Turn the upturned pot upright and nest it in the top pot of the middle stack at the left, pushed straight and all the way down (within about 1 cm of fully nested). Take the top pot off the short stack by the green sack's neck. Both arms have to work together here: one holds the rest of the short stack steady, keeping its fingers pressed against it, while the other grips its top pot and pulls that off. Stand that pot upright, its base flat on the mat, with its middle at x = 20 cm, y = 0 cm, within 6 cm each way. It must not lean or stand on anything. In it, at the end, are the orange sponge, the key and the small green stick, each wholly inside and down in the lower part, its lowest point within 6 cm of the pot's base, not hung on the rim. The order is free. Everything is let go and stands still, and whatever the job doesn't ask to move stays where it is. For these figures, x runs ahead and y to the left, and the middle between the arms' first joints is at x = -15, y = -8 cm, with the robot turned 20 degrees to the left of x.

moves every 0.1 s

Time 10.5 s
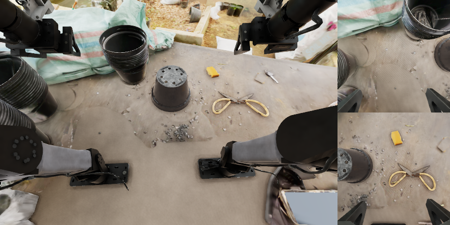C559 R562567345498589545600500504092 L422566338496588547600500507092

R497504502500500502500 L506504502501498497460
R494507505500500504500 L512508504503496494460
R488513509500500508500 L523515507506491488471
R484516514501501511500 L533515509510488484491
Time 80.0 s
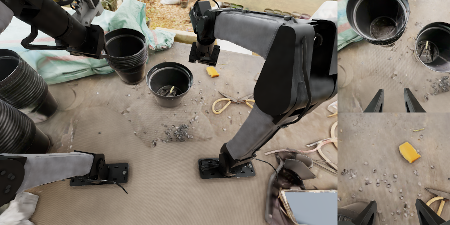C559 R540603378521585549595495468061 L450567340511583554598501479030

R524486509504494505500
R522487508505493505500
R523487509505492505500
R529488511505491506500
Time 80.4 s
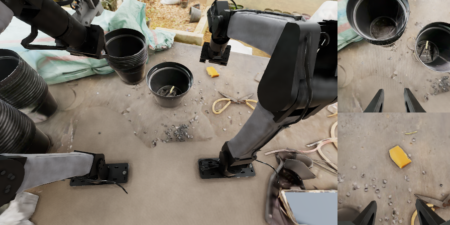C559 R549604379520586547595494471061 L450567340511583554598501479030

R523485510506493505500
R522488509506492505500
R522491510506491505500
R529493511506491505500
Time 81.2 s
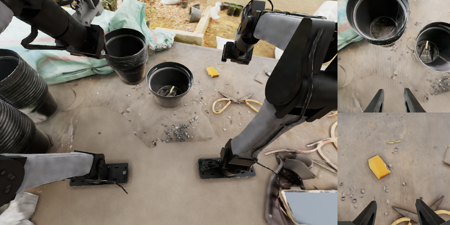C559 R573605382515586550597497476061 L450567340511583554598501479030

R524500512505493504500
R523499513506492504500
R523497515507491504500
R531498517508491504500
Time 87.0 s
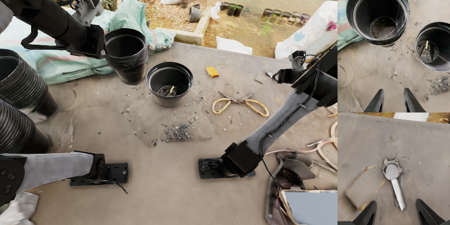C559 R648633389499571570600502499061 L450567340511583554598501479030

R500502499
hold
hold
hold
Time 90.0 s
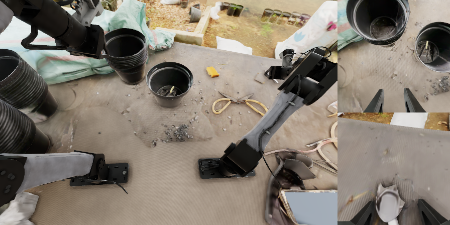C559 R649641404502570571600500497067 L450567340511583554598501479030

R496508497497500502500
R496508496497500502500
R496508496497500502500
R496508496497500502500
R496507496497500502500
R496507496497499502500
R496507496497499502500
R497506497
R497506497498500502460
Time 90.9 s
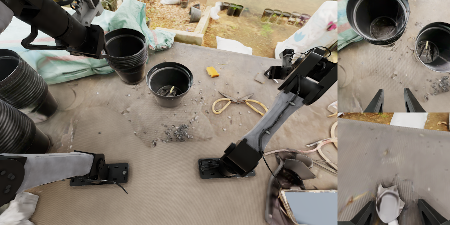C559 R648641404502570571600501497058 L450567340511583554598501479030

R497506497498500502460
R500506496498500501460
R502505496498501500460
R502505496498501500460
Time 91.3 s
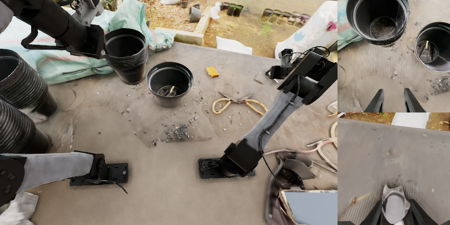C559 R647641404501570571600501498041 L450567340511583554598501479030

R502505496498501500460
R502505496
R502505496
R502505496
R502504496
R503499496
R504493497500501499490
R503480497
R503467498
R488457496498500499490
R473448494496499499490
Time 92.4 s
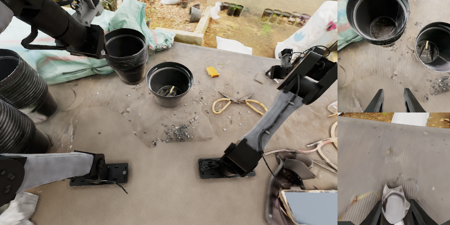C559 R646641403501573569600502497041 L450567340511583554598501479030

R461443494496498499490
R455440497498497499490
R458437501501497497490
R477440504505499495490
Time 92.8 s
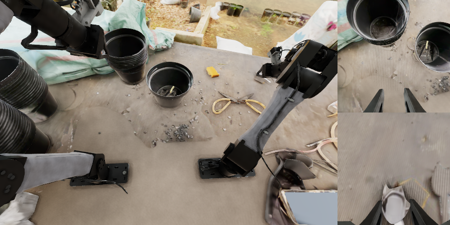C559 R629638399494581558600507501041 L450567340511583554598501479030

R482437504507501494490
R482435504508501494490
R474433503507501495490
R482435508509500494490
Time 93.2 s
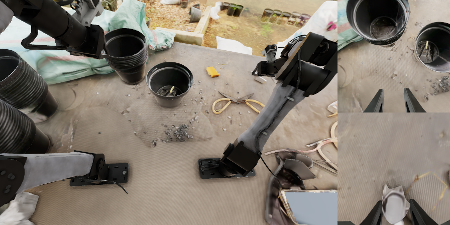C559 R620634397493584553600507502041 L450567340511583554598501479030

R478435509510500494490
R476438506509500495490
R471439502508501496490
R481440506510501495490
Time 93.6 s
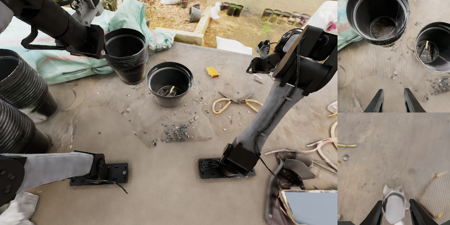C559 R609629396492586550600506504041 L450567340511583554598501479030

R479440506510501495490
R477441504509501495490
R469441501508501496490
R477443504509501496490
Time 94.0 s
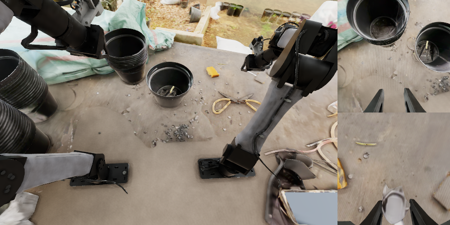C559 R599625394492587548600505506041 L450567340511583554598501479030

R476443504510501497490
R476444502510501497490
R469445498509501497490
R477447502510501497490
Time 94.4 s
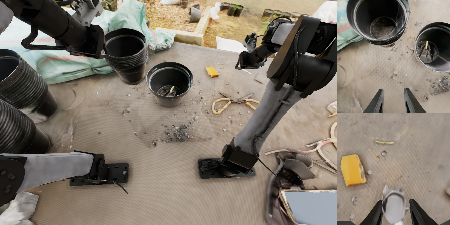C559 R589620392492589546600505508041 L450567340511583554598501479030

R474446502510501497490
R474447501510502497490
R468448497509502498490
R475449500510502498490
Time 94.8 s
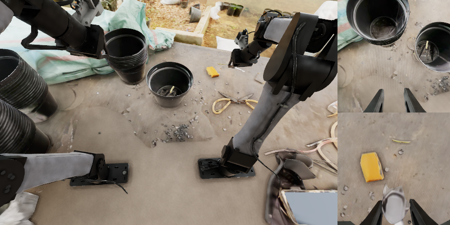C559 R578616390492590543599504510041 L450567340511583554598501479030

R475449500511502498490
R474451498510502498490
R468450495509502498490
R475452499510501499490
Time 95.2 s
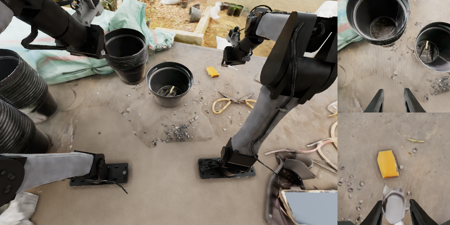C559 R568613388492591542599503512041 L450567340511583554598501479030

R474452498511502499490
R474454496511503500490
R468453493510503500490
R475454498511502500490
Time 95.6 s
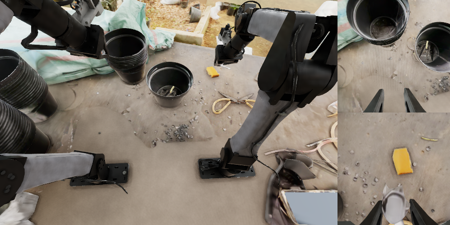C559 R557610385492591540599502514041 L450567340511583554598501479030

R474453497511502500490
R474455495511503500490
R467454492511503500490
R474456495511502501490
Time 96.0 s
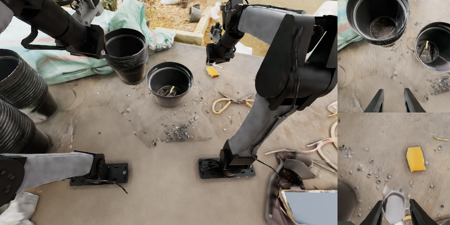C559 R547607382493592539599501516041 L450567340511583554598501479030

R474457495511503502490
R474458494511503502490
R468456492511503502490
R474457495512502502490
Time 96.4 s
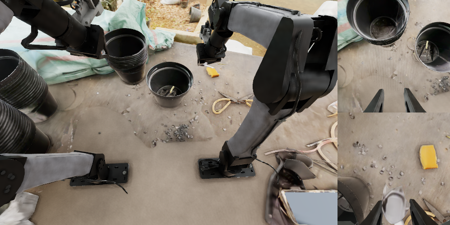C559 R536605378493592538598500518041 L450567340511583554598501479030

R474458494512503503490
R474458494511504503490
R468458491511504503490
R474458494512503504490
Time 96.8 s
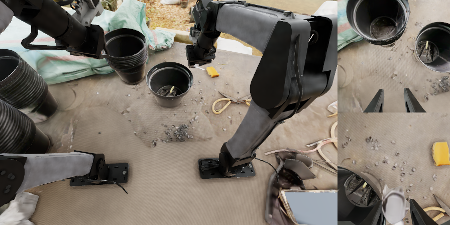C559 R526604373494593536598498520041 L450567340511583554598501479030

R474456495513503504490
R473455495513503505490
R466457492512503505490
R471457495512502506490
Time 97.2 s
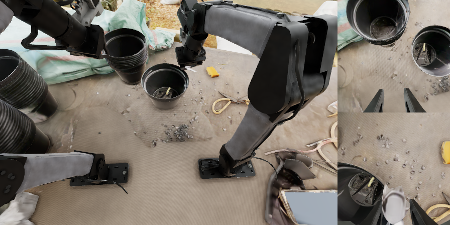C559 R517603369496593537598496521041 L450567340511583554598501479030

R472458496512502507490
R475458497512503507490
R474458498512503507490
R474458499512503507490
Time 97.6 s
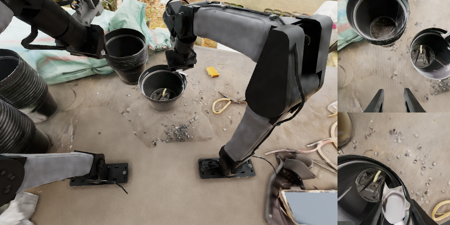C559 R508602364495593536597496523041 L450567340511583554598501479030

R479458503513504507490
R485461506512504507490
R487464507511504507490
R489464508511504507490
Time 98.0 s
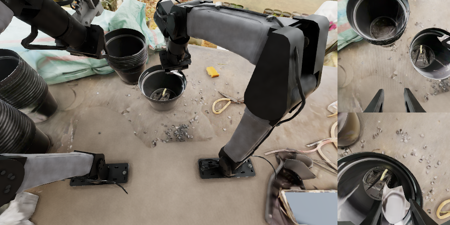C559 R504601362495593537597496523041 L450567340511583554598501479030

R488465508511503507490
R488467508511503507490
R488468508510503507490
R489468509510503507490
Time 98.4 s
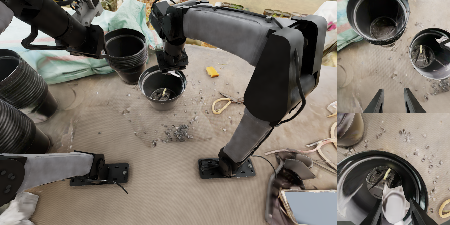C559 R501601360495593537597495523041 L450567340511583554598501479030

R491468510510503507490
R494469511510503507490
R495469512510503507490
R495469512510503506490
R495469512510503507490
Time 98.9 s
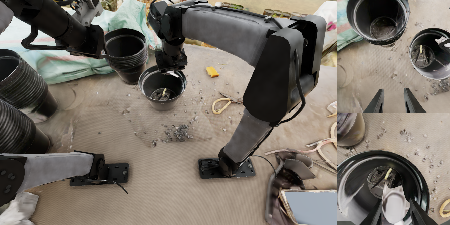C559 R500600360495592538597495523041 L450567340511583554598501479030

R495469512510503507490
R496473510509502506490
R497478508507502505490
R498482506506501504490
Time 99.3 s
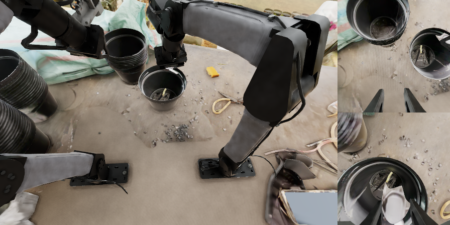C559 R500596362494591542598497521041 L450567340511583554598501479030

R498484505505501504490
R499489503504500503490
R499494503503500502490
R499499502
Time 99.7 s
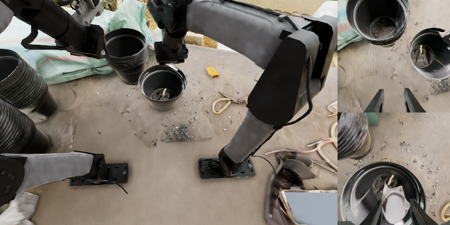C559 R499592363491588546598499520041 L450567340511583554598501479030

R500502501
R500503500
R501504499
R501504499
R501504499
R501504499
R501504498
R501504498
R501504498
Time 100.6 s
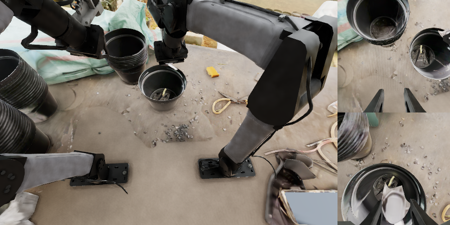C559 R499592363491588546598499520041 L450567340511583554598501479030

R501503499
R501502499
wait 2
R494506495
R487510491
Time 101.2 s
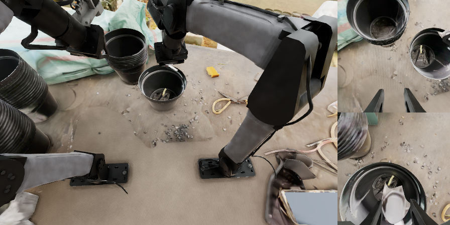C559 R499594363492589546598498521041 L450567340511583554598501479030

R483522489
R480531489
R485531493
R489531499502502502490
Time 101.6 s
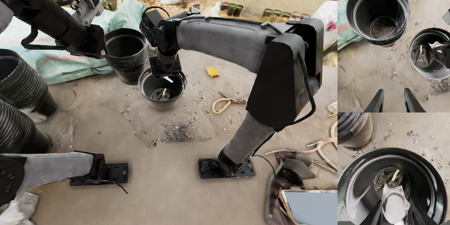C559 R495604358493590543597497523041 L450567340511583554598501479030

R491532504503503503490
R492534505502502503490
R492538505502502503490
R491538506502501503490
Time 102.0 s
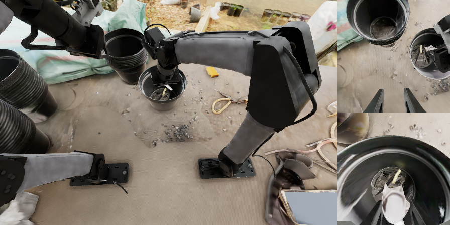C559 R495614357492589545598498521041 L450567340511583554598501479030

R491540505
R492531505
R492526505
R492523504
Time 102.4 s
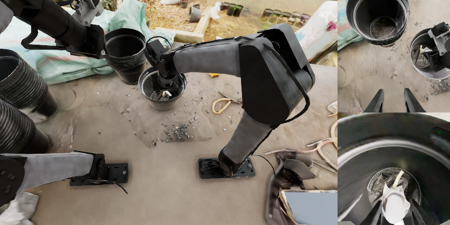C559 R494622358491588546598499521041 L450567340511583554598501479030

R494525503
R495525501
R496523501
R496520501
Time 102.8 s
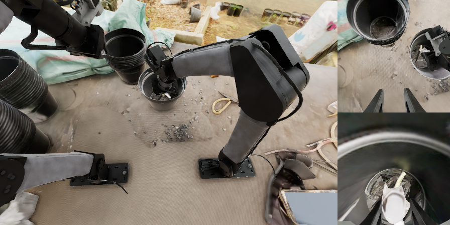C559 R494626358491588547598499521041 L450567340511583554598501479030

R496519500
R497520500
R497521499
R497518499
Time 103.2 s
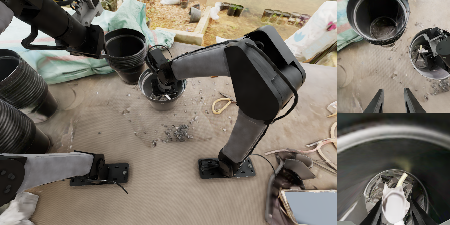C559 R494629358490588547598499521041 L450567340511583554598501479030

R498515499
R498512499
R498512498
R498512498
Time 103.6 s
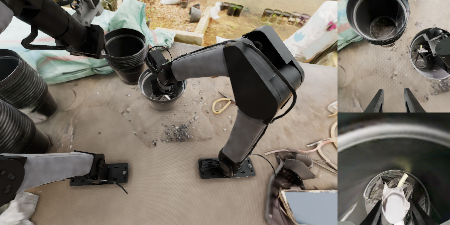C559 R493630359490587547598499521041 L450567340511583554598501479030

R499513497
R499511497
R499506498
R498502499
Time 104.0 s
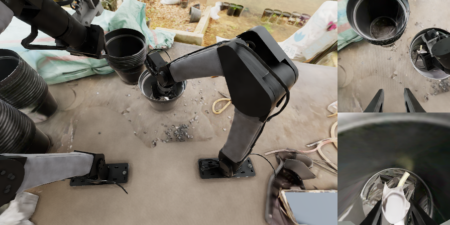C559 R493632358492589546598499521041 L450567340511583554598501479030

hold
hold
hold
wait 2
R500500500500500500521
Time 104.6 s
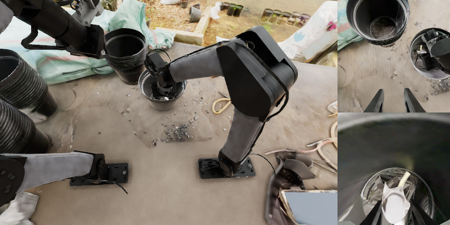C559 R493633358492589546598499521042 L450567340511583554598501479030

R500500500500500500521
R500499500500500500519
R500500500
hold
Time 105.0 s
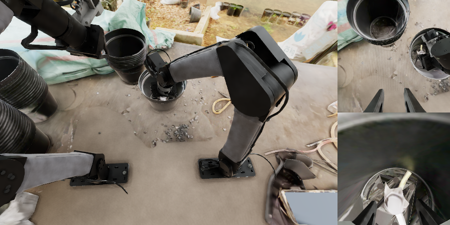C559 R493633358491589546598499521061 L450567340511583554598501479030

hold
R500499500
R500497500
R500485501
R500472500
R500450500
R500430500
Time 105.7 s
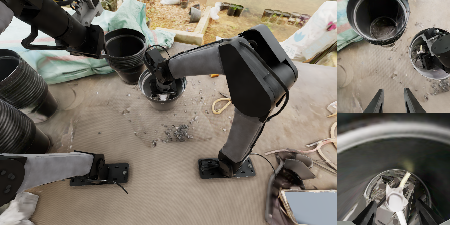C559 R492628359492589545598498521061 L450567340511583554598501479030

R504418500
R510417498
R525438500497500498500
R538458503495499496500
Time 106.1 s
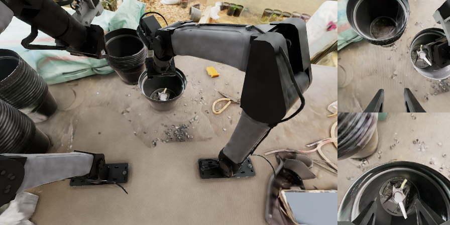C559 R491606363489587549598501520061 L450567340511583554598501479030

R545472506494499496500
R547477509494497497500
R542477511496495498500
R540479513496494499500
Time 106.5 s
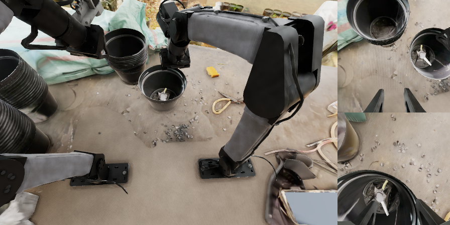C559 R506602369494590544599499517061 L450567340511583554598501479030

R528482507497493500500
R527487507497493500500
R529494509496493500500
R535497513496493500500
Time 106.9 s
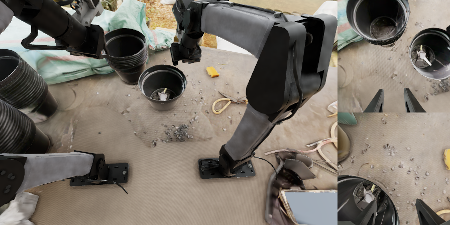C559 R515600374493590543598499518061 L450567340511583554598501479030

R528497511496494500500
R526502510496493499500
R525505510495493500500
R531507514495493500500
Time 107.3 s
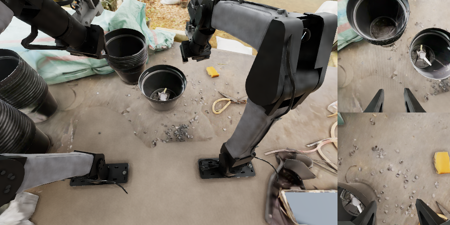C559 R525602379493591540598499520061 L450567340511583554598501479030

R527504511496495500500
R526506510496494500500
R525507510496493501500
R530510513496493501500
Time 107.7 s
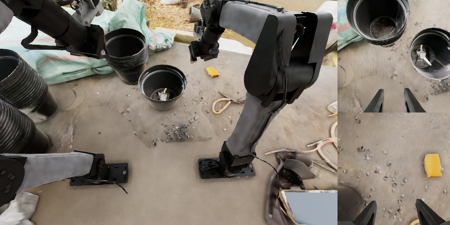C559 R535606384494593537598498521061 L450567340511583554598501479030

R525507509497495501500
R526507509497494501500
R525506512498493502500
R530510516498493502500
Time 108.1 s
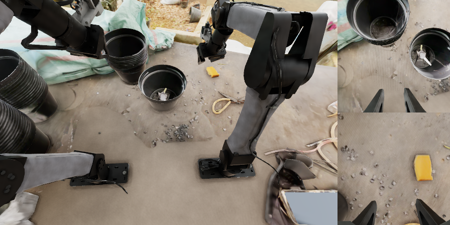C559 R544611389494594534597498523061 L450567340511583554598501479030

R525508510498495502500
R525508510498495502500
R525506513499494502500
R529508516499493502500
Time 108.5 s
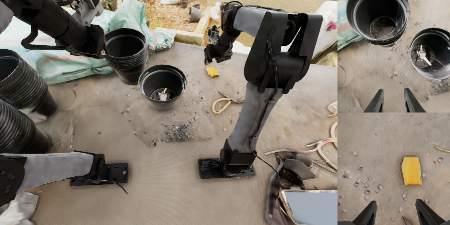C559 R554615393494594533597498524061 L450567340511583554598501479030

R525508510499494502500
R521510506498495502500
R513510505499494503500
R511510507500495503500
